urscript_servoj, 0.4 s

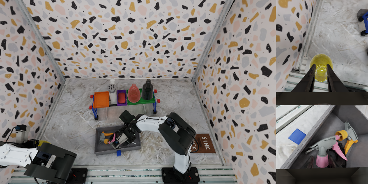R joints 49 106 60 -27 -29 -83, 179 29 30, -20 50 -84, 71 67 23, 42. L joints 80 59 43 -60 37 64, 132 470 149, 63 9 -77, 18 -98 4, 26. Camera -128 -58 873, 64 -2 -77, -1 -100 1
servoj([0.8624, 1.8517, 1.0405, -0.4712, -0.5052, -1.4509]) # right
rq_move(139) # right
servoj([1.3996, 1.0264, 0.7573, -1.0524, 0.6454, 1.1204]) # left
rq_move(183) # left

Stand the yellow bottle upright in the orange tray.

servoj([0.8624, 1.8517, 1.0405, -0.4707, -0.5009, -1.4572]) # right
rq_move(138) # right
servoj([1.3996, 1.0192, 0.8032, -1.0808, 0.6442, 1.1211]) # left
rq_move(216) # left
